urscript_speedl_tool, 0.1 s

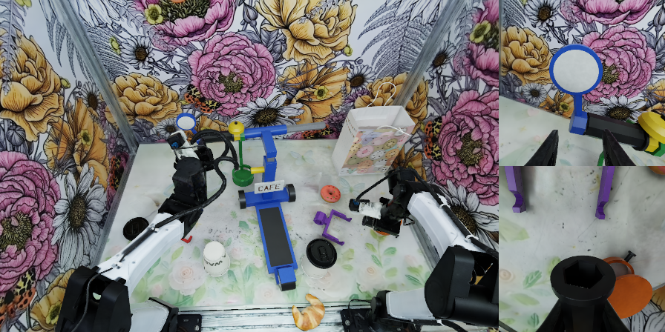R 423 759 384, 4 99 16, 38 -16 91, 32. L -159 538 529, -13 1 99, 93 -35 13, 44. Camera 860, 0 77 64, 100 0 0

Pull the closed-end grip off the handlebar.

speedl(in_tool([-0.040, -0.049, 0.048, 0.15, -0.05, 0.12]), a=5) # right
rq_move(203) # right
speedl(in_tool([0.000, 0.000, 0.000, 0.00, 0.00, 0.00]), a=5) # left
rq_move(136) # left
